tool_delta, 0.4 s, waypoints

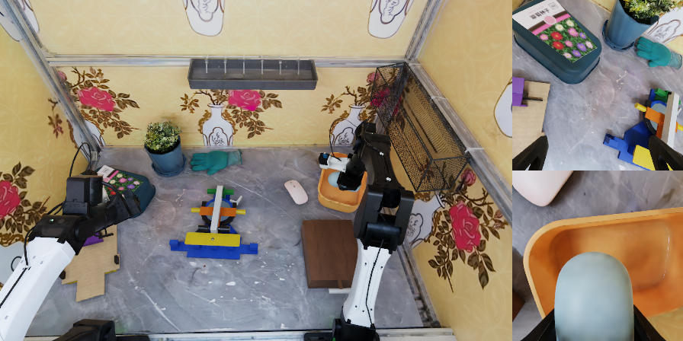R 315 784 621, -5 97 24, 41 -20 89, 58. L -361 682 438, -2 73 68, 90 -29 33, 92. Camera 902, 1 76 65, 100 -1 0

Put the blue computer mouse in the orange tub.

R499514507500504490495 L500500500
